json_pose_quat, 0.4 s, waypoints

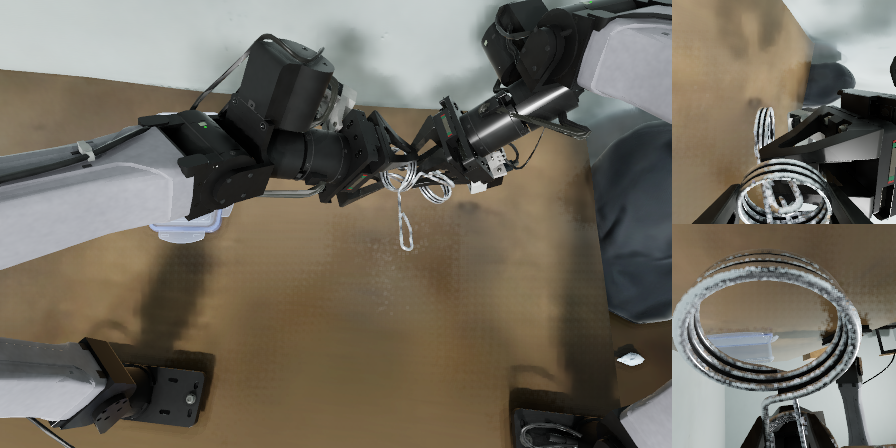R 309 -52 149, -24 75 -62, -97 -24 9, 26. L 302 -29 170, 28 -78 -56, 15 -54 83, 56. Camera 52 -1 565, 39 9 -92, 10 -99 -5
{"right": {"position": [0.309, -0.052, 0.149], "rotation": [0.235, -0.695, 0.571, 0.369], "gripper": 0.026}, "left": {"position": [0.302, -0.029, 0.170], "rotation": [0.459, 0.873, 0.136, 0.091], "gripper": 0.056}}

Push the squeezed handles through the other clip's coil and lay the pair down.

{"right": {"position": [0.309, -0.052, 0.148], "rotation": [0.234, -0.696, 0.570, 0.368], "gripper": 0.044}, "left": {"position": [0.303, -0.029, 0.172], "rotation": [0.461, 0.872, 0.135, 0.089], "gripper": 0.016}}
